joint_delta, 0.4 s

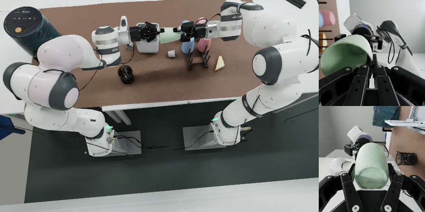R joints 27 -5 -21 -142 92 94 -51, 421 -95 269, -5 100 -1, 6 0 -100, 67. L joints -13 -8 -18 -139 -112 110 45, 417 -31 306, 5 -100 0, 0 0 100, 5. Camera -221 28 1098, 29 -2 -96, -8 -100 -1

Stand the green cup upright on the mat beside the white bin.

R499501500501499496495521 L500502501501503498498495
